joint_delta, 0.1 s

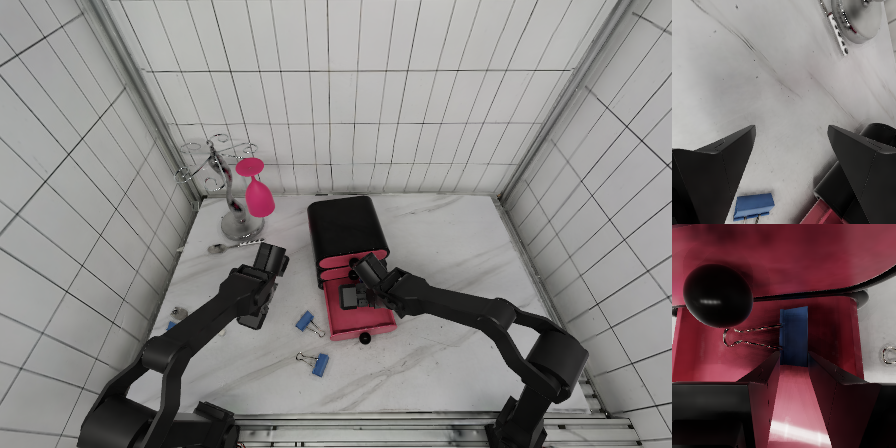R joints 44 106 64 -19 10 34, 334 -28 45, 47 19 -86, 15 -98 -14, 21. L joints -18 84 49 -28 -16 -85, 333 242 86, 51 13 -85, 82 -37 43, 67. Camera -41 58 802, 64 0 -77, 0 -100 0

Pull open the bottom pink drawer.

R498511500514500495489 L500500500500500500501
